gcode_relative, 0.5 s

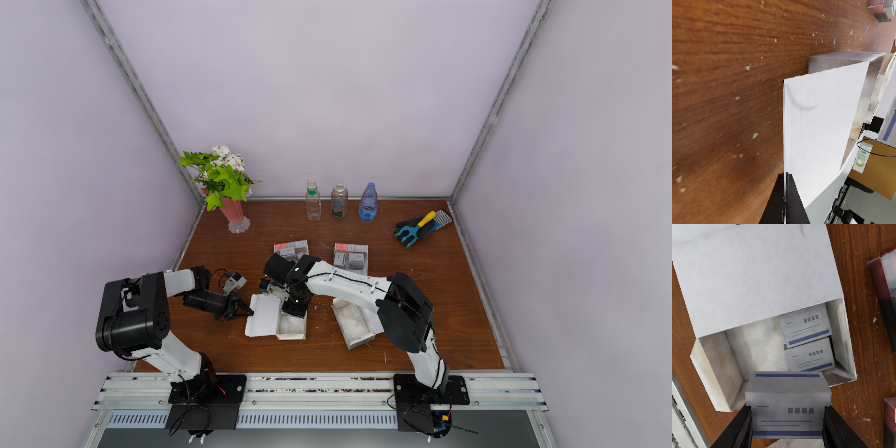R 206 73 105, 7 20 -98, 97 -26 2, 47. L 206 231 48, -1 -77 -64, 1 -64 77, 1. Camera -120 -47 889, 64 0 -77, 0 -100 0

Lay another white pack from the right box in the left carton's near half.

T1 G91 G1 X-11.6 Y15.3 Z-7.7 A0.0 B0.1 C7.9 S27.8
T2 G91 G1 X0.0 Y0.0 Z0.0 A0.0 B0.0 C0.0 S0.0
